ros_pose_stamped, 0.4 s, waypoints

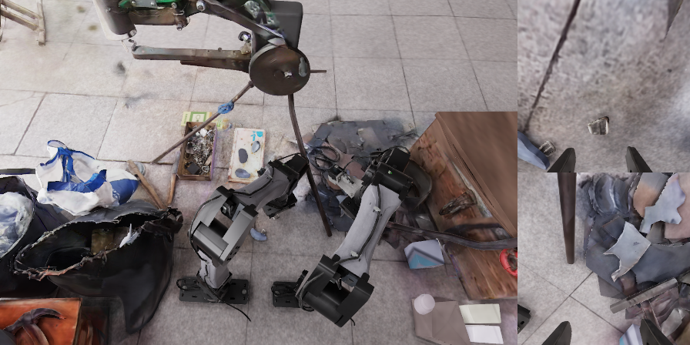R 222 -248 188, 19 -1 -98, 69 -71 14, 57. L 252 -39 48, 1 -1 -100, 49 -87 1, 43. Camera -96 10 965, 46 1 -89, 5 -100 1
right_pose: {position: {x: 0.2220, y: -0.2482, z: 0.1879}, orientation: {x: 0.920, y: 0.380, z: 0.084, w: 0.042}}
right_gripper: {position: 0.0572}
left_pose: {position: {x: 0.2517, y: -0.0386, z: 0.0480}, orientation: {x: 0.968, y: 0.251, z: 0.002, w: 0.004}}
left_gripper: {position: 0.0433}

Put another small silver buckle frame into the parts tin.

right_pose: {position: {x: 0.2200, y: -0.2444, z: 0.1928}, orientation: {x: 0.918, y: 0.384, z: 0.093, w: 0.041}}
right_gripper: {position: 0.0574}
left_pose: {position: {x: 0.2471, y: -0.0342, z: 0.0436}, orientation: {x: 0.968, y: 0.253, z: -0.002, w: -0.006}}
left_gripper: {position: 0.0421}
